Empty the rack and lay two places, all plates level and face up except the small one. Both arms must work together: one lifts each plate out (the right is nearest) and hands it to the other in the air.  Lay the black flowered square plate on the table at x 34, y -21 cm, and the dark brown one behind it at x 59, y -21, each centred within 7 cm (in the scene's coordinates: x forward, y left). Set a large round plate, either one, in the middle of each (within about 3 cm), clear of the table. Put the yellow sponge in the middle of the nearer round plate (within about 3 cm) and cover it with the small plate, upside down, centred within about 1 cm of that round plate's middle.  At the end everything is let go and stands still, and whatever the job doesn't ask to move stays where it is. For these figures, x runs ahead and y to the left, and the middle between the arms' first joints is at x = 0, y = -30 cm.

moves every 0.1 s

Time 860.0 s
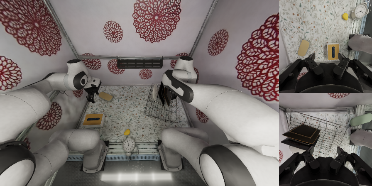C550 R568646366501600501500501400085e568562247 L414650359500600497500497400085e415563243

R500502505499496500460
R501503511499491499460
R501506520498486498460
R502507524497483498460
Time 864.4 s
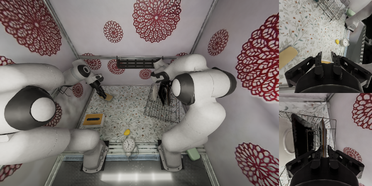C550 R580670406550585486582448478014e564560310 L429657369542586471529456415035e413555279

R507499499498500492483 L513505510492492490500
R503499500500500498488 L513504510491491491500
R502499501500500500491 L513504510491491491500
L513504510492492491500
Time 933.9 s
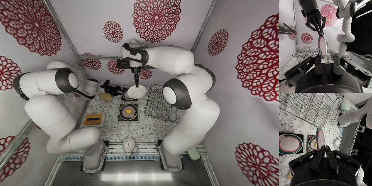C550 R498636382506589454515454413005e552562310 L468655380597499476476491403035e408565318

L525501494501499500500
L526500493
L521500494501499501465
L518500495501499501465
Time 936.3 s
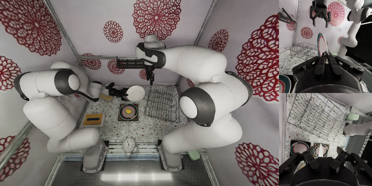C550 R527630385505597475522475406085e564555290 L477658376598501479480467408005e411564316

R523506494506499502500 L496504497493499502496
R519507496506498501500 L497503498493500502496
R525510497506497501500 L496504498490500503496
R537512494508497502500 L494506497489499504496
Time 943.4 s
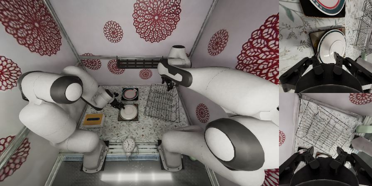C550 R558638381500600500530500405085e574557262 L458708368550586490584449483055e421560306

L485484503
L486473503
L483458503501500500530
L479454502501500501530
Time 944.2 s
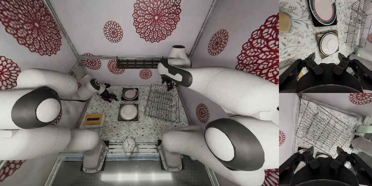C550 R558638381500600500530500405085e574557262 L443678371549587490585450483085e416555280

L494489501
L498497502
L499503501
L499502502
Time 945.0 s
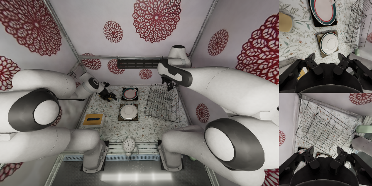C550 R558638381500600500530500405085e574557262 L442676371549587490585450483085e415555279

hold
hold
hold
hold
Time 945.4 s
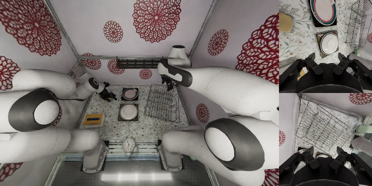C550 R558638381500600500530500405085e574557262 L442676371549587491585451483085e415555279

hold
hold
hold
hold
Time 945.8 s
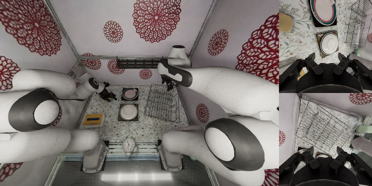C550 R558638381500600500530500405085e574557262 L442676371548587491585451483085e415555279

hold
hold
hold
hold
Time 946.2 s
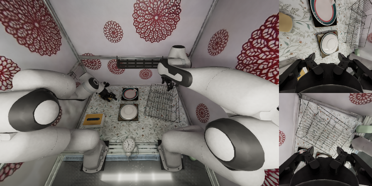C550 R558638381500600500530500405085e574557262 L442676371548587491585451483085e415555279

done
